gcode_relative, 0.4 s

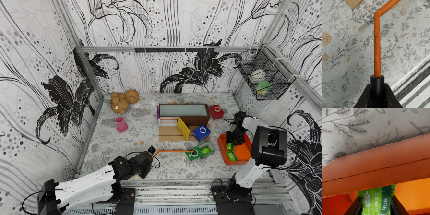R 272 -378 37, -4 1 -100, -24 -97 0, 39. L 125 148 92, 38 -29 -88, -66 -75 -4, 17. Camera -146 69 908, 64 -1 -77, -2 -100 0

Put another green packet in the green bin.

T1 G91 G1 X-6.7 Y40.7 Z32.4 A0.0 B-0.9 C-14.8 S36.8
T2 G91 G1 X0.0 Y0.0 Z0.0 A0.0 B0.0 C0.0 S0.0
